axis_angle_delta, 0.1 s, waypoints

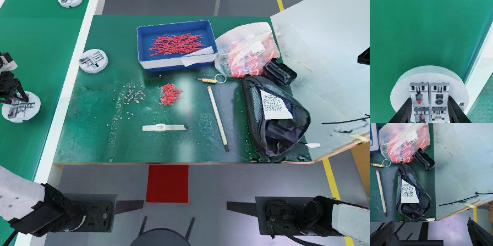R 281 -353 307, 47 -1 -88, 0 -100 1, 92. L 321 537 67, -1 -1 -100, 16 -99 1, 43. Camera 46 11 553, 39 0 -92, 1 -100 0

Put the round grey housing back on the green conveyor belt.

right position: 0.0 0.0 0.0; rotation: -0.24 -0.94 0.26 0.1
left position: 0.3 3.0 -2.8; rotation: 0.56 -0.28 0.78 1.9; gripper: 0.0
